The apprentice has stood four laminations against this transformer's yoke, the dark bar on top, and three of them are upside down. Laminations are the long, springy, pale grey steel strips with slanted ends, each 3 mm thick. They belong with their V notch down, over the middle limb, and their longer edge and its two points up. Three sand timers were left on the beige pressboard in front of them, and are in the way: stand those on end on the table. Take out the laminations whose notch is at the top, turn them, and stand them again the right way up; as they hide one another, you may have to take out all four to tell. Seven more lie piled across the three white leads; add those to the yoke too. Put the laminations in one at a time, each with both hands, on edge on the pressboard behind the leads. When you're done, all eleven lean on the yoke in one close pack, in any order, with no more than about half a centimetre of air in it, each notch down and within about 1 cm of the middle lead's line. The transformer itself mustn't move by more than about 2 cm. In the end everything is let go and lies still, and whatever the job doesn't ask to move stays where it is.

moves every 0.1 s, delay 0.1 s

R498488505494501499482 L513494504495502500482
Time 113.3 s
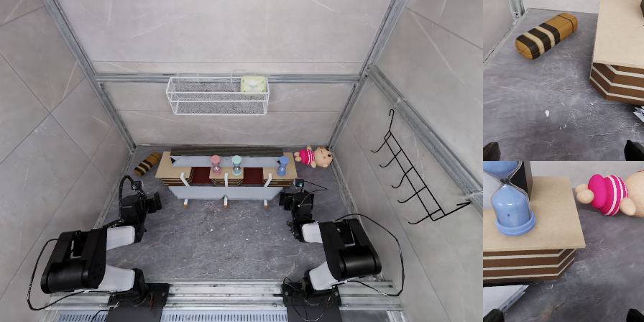C549 R557702381513539591599492489090 L392701372482543588598504518090

R495477510489502498482 L527488508491504500482
R495466514487503498490 L532482511490505500491
R493463514487500499500 L534477511492506500500
R493475507484497500500 L531483507492506500500
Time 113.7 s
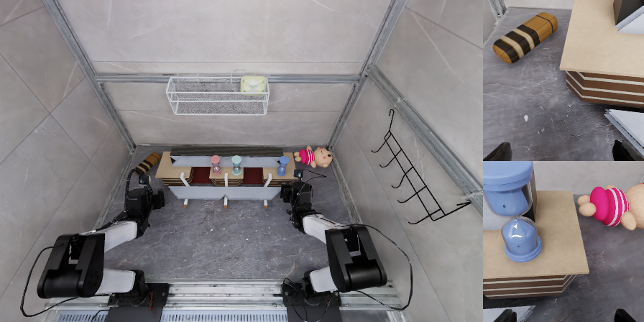C549 R555690388514544589599490490072 L402696377489549587599506510073

R494485502483496500500 L529489504492506500500
R491481503484494501500 L531486505494507500500
R489473505485493502500 L533481508495508499500
R489472507487493502500 L532480509496508499500
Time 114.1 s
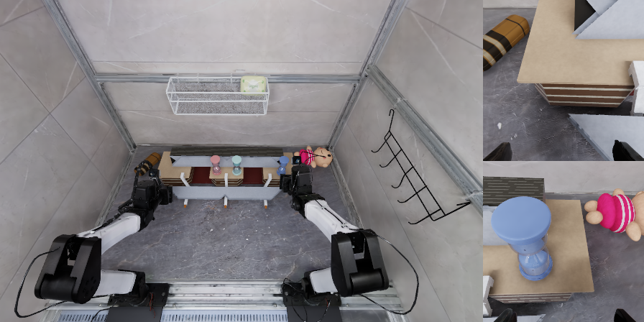C549 R553684390510554583599490494072 L411694378496555583600507500073

R488474508488490502500 L533479510496508499500
R487480506488487503500 L536482510495509499500
R488482505489486503500 L535487508494509499500
R491488502492489502500 L536486509494509499500
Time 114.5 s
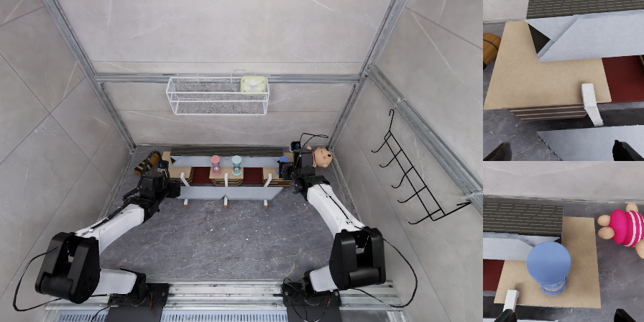C549 R549672395500562579600494505072 L423686383505557582599507489073

R493496498494493501500 L537486509493509499500
R495503496496495500500 L536486508494509499500
R498503498497497500500 L537484508494509499500
R498499500 L537485507493510499500
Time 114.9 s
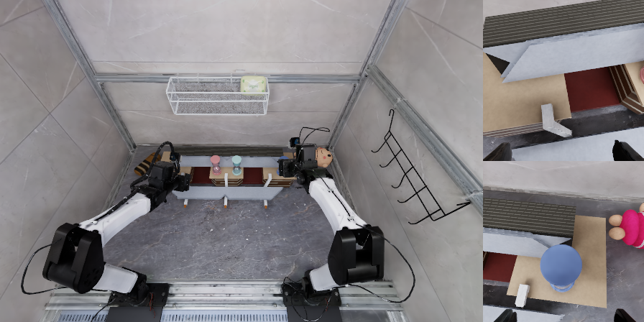C549 R547672394495565576599495511072 L434680386513561578598506479073

R499498501 L535486508493509500500
R500496502 L537485508493510499500
R501495503 L537486506493510500500
R501495502 L536487505493510500500
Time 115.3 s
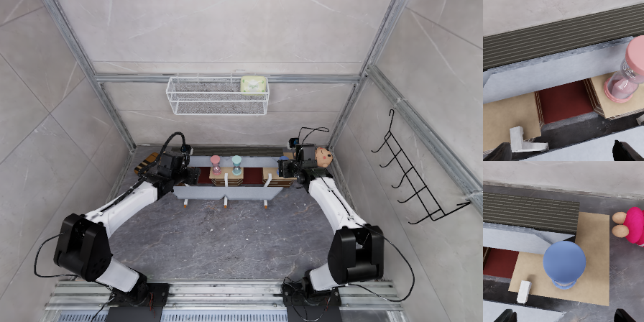C549 R547672394494566575599495512072 L445675391521564574595504469073

R500498501 L533489504495510500500
L527492502497509499500
L522495501498507499500
L519495501499506499500
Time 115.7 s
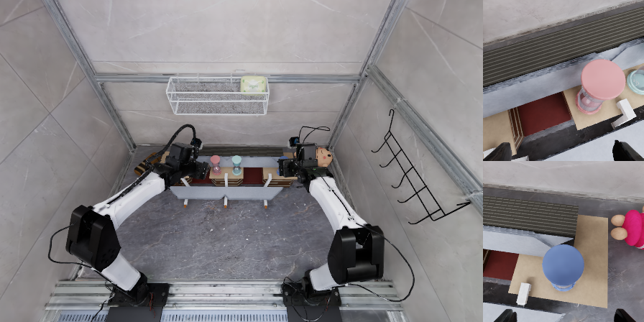C549 R547671394494566575599495512072 L454672393527566570592502462073

L518493502499506499500
L516492503500505499500
L514492503500505499500
L514493502501505499500
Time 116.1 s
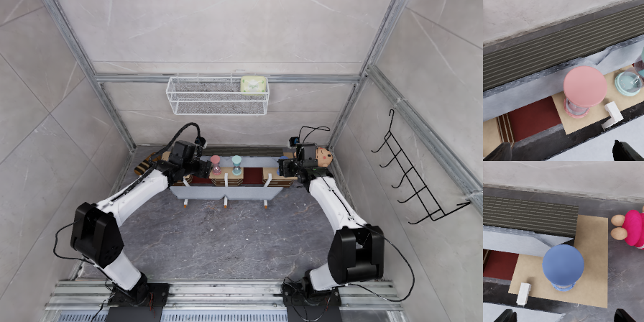C549 R547671394494566575599495512072 L457670393531567568591501458073

L514494502501504499500
L514494502501504499500
L511494502501503499500
L508494502
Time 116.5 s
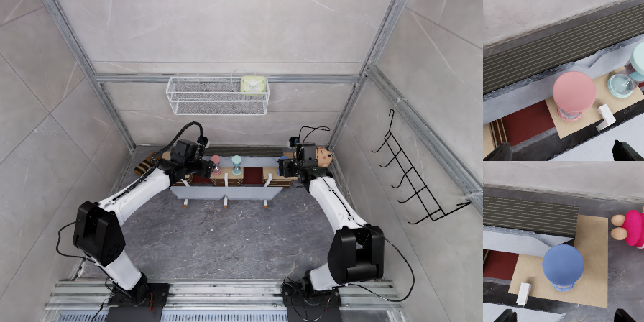C549 R547671394494566575599495512072 L460670394533566567590501456073

L506495501
L506495501
L506495501
L506495501
L505495501
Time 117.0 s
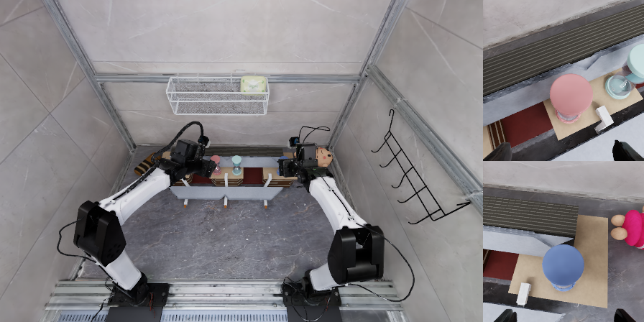C549 R547671394494566575599495512072 L461669394533566567589500455073

L503498501
hold
hold
hold
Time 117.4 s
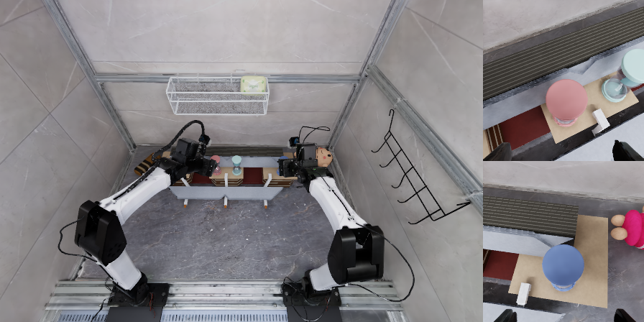C549 R547671394494566575599495512072 L461669394534566567589500454073

hold
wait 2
R498508511502500500500 L506507509501500499500
R496515519504500500500 L511514516
R496516519503500500500 L512514517502501499500
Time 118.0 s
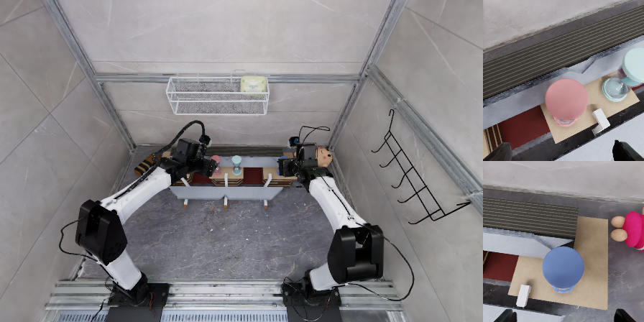C549 R547672397494564576599495512072 L462671396534566567589500454073

R496517517 L512512517
R496515515 L510504517504500498500
R496514515 L510500518504500498500
R496512513 L509500516504500498500
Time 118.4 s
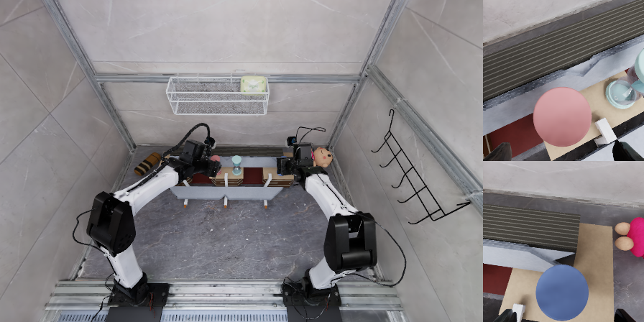C549 R546678402494564577599495512072 L465677400534567566589500454073

R496508511500500500500 L506501513503500499500
R497503510 L505502510
R497501510500500500500 L505501510
R497500510 L504501510502500499500
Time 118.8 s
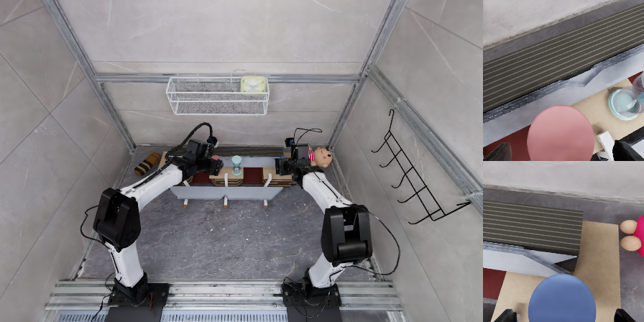C549 R546682404494565576599495512072 L467679403534567566589500453073

R497501509 L504501510
R497503507499500500500 L504500509
R498502505 L503499507
R498499504 L501498505
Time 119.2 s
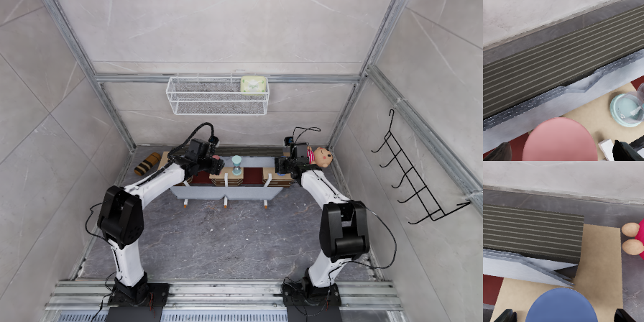C549 R545683407494566575599495512072 L468680404534567566588500453073

R498499501 L501496505
R498499501 L501496504
L501496504
L501497504
